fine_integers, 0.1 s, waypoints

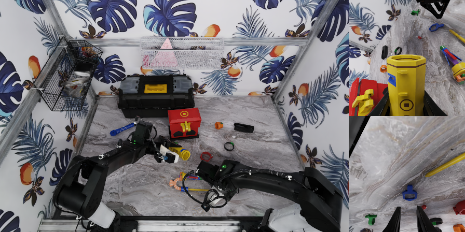R 155 -146 62, 19 -19 -96, 71 70 1, 24. L 289 47 144, 12 -89 -44, -69 24 -68, 41. Camera -122 54 900, 63 1 -78, 1 -100 0
15532,-14601,6235,11095,26608,-1448,2372,28919,4745,14371,9941,-22266,14603,4078

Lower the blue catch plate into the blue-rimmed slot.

15565,-14352,5828,10705,26845,-1430,2324,28994,4277,16834,8798,-22493,15855,0
